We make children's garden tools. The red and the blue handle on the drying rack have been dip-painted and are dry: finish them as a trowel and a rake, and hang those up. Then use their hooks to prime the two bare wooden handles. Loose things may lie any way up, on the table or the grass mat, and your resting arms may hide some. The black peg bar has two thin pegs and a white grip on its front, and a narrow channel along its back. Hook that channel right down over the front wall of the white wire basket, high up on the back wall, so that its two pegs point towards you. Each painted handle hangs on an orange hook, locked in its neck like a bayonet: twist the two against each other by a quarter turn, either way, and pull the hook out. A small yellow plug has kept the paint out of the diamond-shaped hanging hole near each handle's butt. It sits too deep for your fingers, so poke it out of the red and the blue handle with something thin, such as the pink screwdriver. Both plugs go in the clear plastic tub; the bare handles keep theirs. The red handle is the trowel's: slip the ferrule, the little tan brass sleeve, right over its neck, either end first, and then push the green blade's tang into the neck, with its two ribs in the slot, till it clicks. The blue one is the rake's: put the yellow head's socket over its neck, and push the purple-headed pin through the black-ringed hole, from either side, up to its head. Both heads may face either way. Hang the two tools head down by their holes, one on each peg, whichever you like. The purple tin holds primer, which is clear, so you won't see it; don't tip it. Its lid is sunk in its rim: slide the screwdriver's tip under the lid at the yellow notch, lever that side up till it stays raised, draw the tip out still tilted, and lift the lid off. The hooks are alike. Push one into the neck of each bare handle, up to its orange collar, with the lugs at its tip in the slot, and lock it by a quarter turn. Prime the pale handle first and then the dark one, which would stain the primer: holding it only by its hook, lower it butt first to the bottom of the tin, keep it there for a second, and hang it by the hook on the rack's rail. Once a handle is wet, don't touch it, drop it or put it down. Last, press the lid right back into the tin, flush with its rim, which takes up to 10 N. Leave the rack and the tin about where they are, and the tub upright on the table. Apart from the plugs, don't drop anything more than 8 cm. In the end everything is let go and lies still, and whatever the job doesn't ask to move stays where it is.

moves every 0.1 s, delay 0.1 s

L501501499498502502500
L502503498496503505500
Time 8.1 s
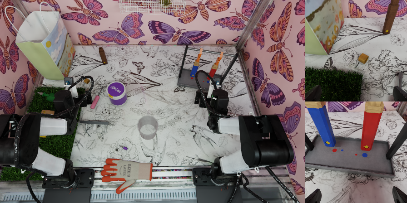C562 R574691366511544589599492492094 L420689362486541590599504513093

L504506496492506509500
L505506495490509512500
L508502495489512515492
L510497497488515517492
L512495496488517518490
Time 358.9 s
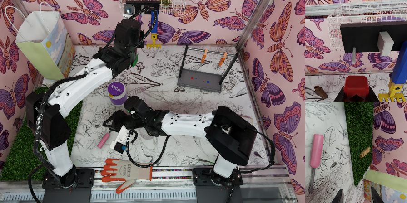C562 R461676316411546500454412504034 L487624393498524597600501502026

L498482504507499496490
L499489503505499498490
L499496501
hold
hold
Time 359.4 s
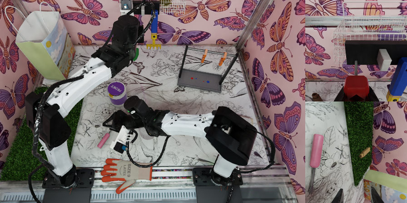C562 R461676316411546500454412504034 L487619395498517598600497503026

L500503500
L500504499
L500504499
L500504499
L500504500
L501504499
L500504499
L500505502
L500505505
L500505506
L500505508
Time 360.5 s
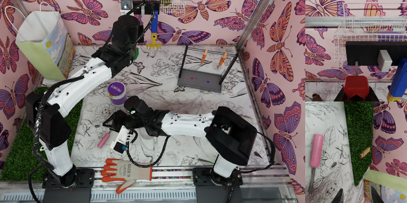C562 R461676316411546500454412504034 L487620395497518598600498504026

L499502508
L500498506
L500494504
L502492502
L503491501
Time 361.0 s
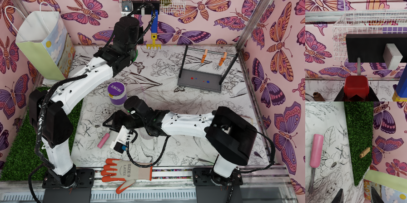C562 R461676316411546500454412504034 L486623397496519598600499505026

L503491501
L503491501
L502491501
L501494501
L501497501
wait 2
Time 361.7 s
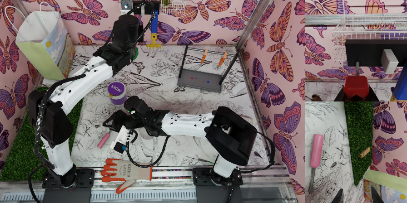C562 R461676316411546500454412504034 L487621397497518598600498504026

L500500503
L500501506
L500501508
L500502509
L501502505
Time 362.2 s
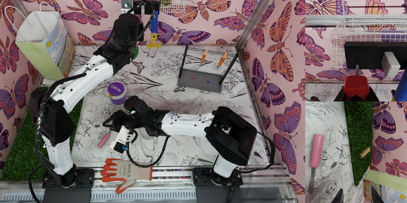C562 R461676316411546500454412504034 L487621400497518598600497504026

L501501502
hold
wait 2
L500502505
L500503510
L499503509
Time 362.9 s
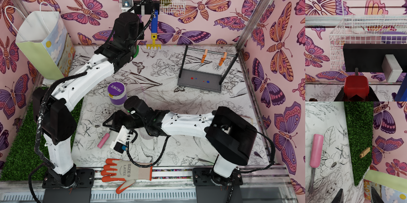C562 R461676316411546500454412504034 L487621401497517598600497504026

L499505509500500501490
L499503508
L500501509502500501490
L500501508
L499501507503500500490
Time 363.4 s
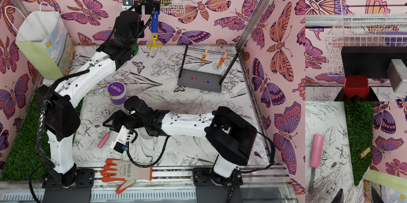C562 R461676316411546500454412504034 L487623405497517598600498504026

L499501508505500500490
L499501507505500500490
L499502505504500500490
L500505502
L499505501
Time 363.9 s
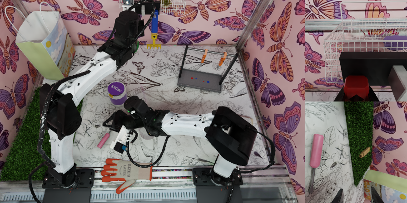C562 R461676316411546500454412504034 L487622407497513599600498503026

L499505501
L499505501
L499505501
L499504500
L500503500
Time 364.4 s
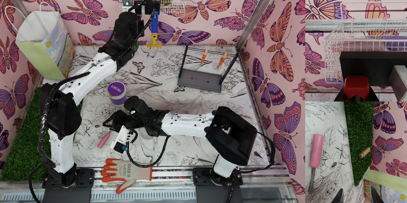C562 R461676316411546500454412504034 L487623407497511599600498504026

L500502500
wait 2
L500501499499500500520
L500501500499500500520
L500501500499500500518
hold
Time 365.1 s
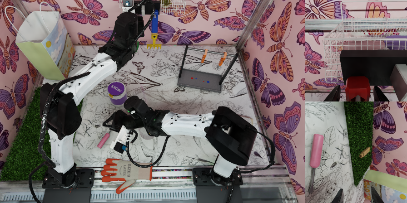C562 R461676316411546500454412504034 L487623407497512599600498504044

hold
hold
hold
hold
hold
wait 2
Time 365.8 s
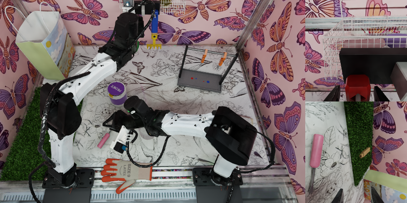C562 R461676316411546500454412504034 L487624407497513599600499504044

hold
hold
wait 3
R502498503499503500500 L501499495
R505497507497505500500 L502498491
R511493516494510501500 L502497481
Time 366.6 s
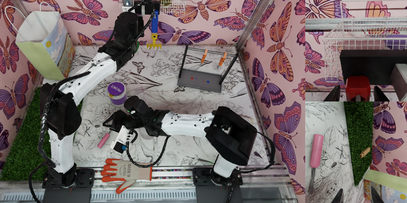C562 R461676316411546501454412505034 L487623407497512599600498504044

R517489524492514502500 L501496472
R522485532490518504500 L501497465499501500508
R525482535490519506500 L501491462499501500508
R520486528492516505500 L499487469500501499500
R521488528492516506500 L494496474495501501505
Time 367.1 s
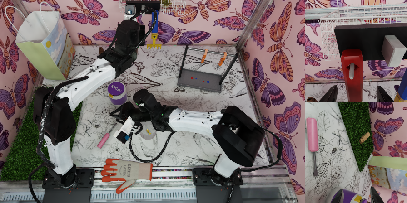C562 R470673328411544513460412524034 L488626398500517599600500500052

R523489529491518507500 L490510477489502504505
R520490525492515506500 L491514480488503504500
R523489528493517507500 L491520478484505505505
R525488529493518509500 L490523476482506505505
R521490523494515507500 L489518478485505505500
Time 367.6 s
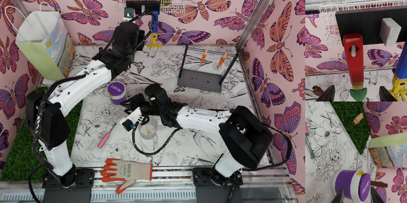C562 R478672336412541524470413539034 L486630393502529596600505497059

R524489525494517508500 L487519476483506505506
R526487526494519510500 L486521474482507505506
R523489520495516509500 L488516477485505504500
R527488523495517510500 L487517474484506504505
R529487525495519511500 L488519471482507504505
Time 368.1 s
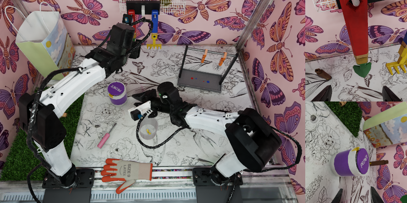C562 R489671345416536540489416553034 L482640387505551586599511488068

R523488520496515509500 L489512475486506503500
R526487522496517510500 L488513474484506503506
R529487523496519512500 L487515472482507504506
R524490517497515510500 L490508476487506503500
R529489520497517511500 L488511474485507504505
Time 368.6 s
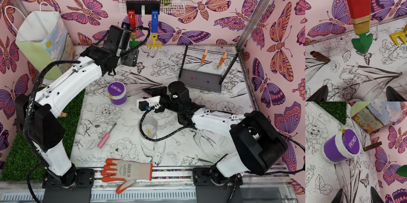C562 R499670351421532553507419559034 L478647381507567574597511480076

R531487522497519512500 L488516472482509505505
R525487517499515510500 L490510476486507504500
R529487519499517511500 L489514475485508504506
R532487520498519513500 L489522472482509505505
R540488522497522515500 L486529468478510506505
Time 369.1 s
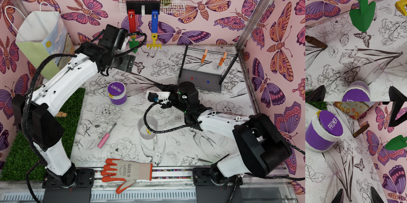C562 R511670358431527567529425560034 L473652374509581558595510470085

R544486525497524517500 L484532467475511507500
R544485523498524517500 L485535467474511507500
R544485522499524518500 L486536465473512506500
R545485521500524518500 L487534465475511505500
R546485521500524519500 L487529467477511505500
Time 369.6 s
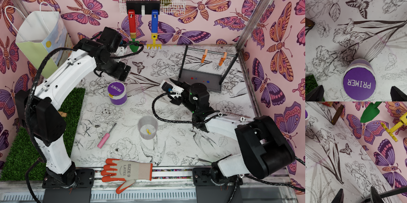C562 R528669365449521583558437551034 L467662367507594533591507459087

R547485520500524519500 L489522474481509504500
R547485519500524519500 L492517479485507503500
R547487518501523519500 L494513482488506502500
R548489517501523519500 L494510484490505502500
R549491516501523519500 L495507487492504501500
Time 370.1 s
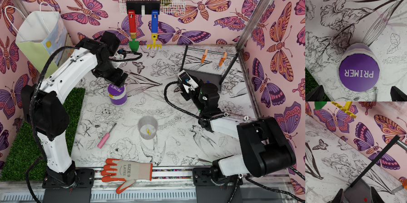C562 R545667371471513595582453532034 L464667363506598518588503453087

R549495515501523519500 L496505489494503501500
R548497513500523519500 L498503491496503501500
R549498512500523519500 L499503491496503501500
R535497508501517514500 L498503492496502501500
R535497509502517514500 L498503492496502501500
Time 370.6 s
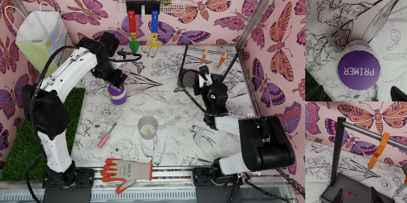C562 R563666375494511599596472508034 L463668362506599515588502452087

R536496510502517514500 L499502493497502501500
R532495509502515512500 L499502495
R531492510503514510500 L499501497
R526489510504512509500 L500501498
R525489511503511508500
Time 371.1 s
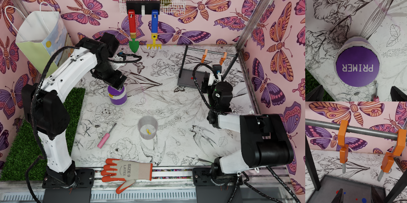C562 R573668377508512599599485494034 L463668361506599513587501451087

R522490509503510507500
R518490508503509505500
R515494507502507504500
R515495506501507503500
R515494506501507503500
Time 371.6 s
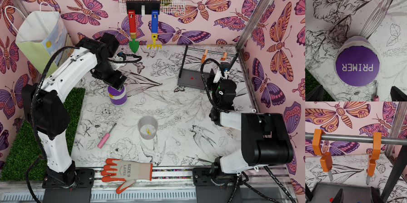C562 R579666378516511598599492485034 L463668361506599513587501451087

R511494506501505502500
R510494506501505502500
R511494506501505502500
R511494506501505502500
R509495505501505501500
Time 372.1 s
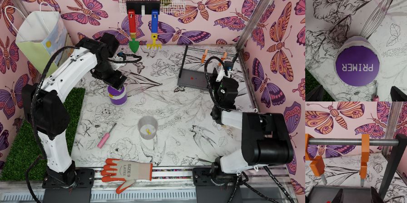C562 R582665379519511598598495482034 L463668361506599513587501451087

R507496504501504500500
R505496504501503500500
R504496504501503499500
R504496504501503499500
R504496504501503499500
R503496503
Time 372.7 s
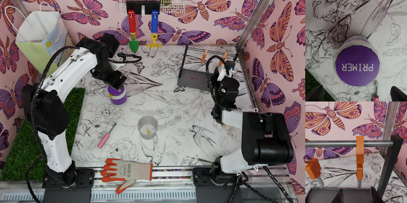C562 R583665379521510597598496480034 L463668360506599512587501451087

R502497502
R501498501
hold
hold
hold
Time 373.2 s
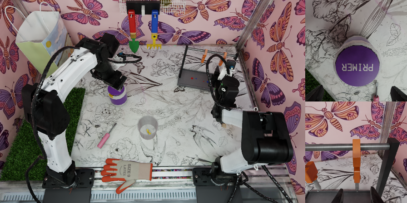C562 R584664380523510597597496478034 L463668360506599512587501451087

hold
L502505504502500500500
L504509507503500499500
L504515506
L503515506502499500500
L503513504501499500500
L503508504
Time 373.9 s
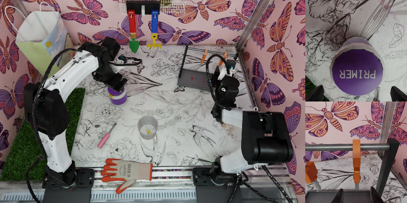C562 R584664380523510597597495478034 L463674361506599512587501451087

L502509503
L502510502
L502508502
L502507502
L502507503500500500500
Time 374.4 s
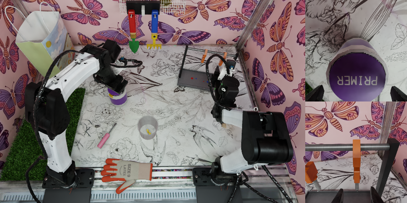C562 R584664380523510597597495478034 L463676361506599513587501451087

L502508501
L501508501
L501506500
L501504501
L502502501
